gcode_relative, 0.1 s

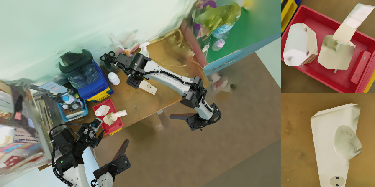R 372 -63 114, 1 1 -100, 50 -87 0, 78. L 242 243 136, 28 -50 -82, -90 -44 -3, 65. Camera 189 23 928, 13 -7 -99, -48 -88 0

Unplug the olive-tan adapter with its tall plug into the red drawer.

T1 G91 G1 X0.0 Y0.0 Z0.0 A0.0 B0.0 C0.0 S77.7
T2 G91 G1 X0.9 Y-1.0 Z-0.9 A0.5 B0.1 C-0.3 S63.6
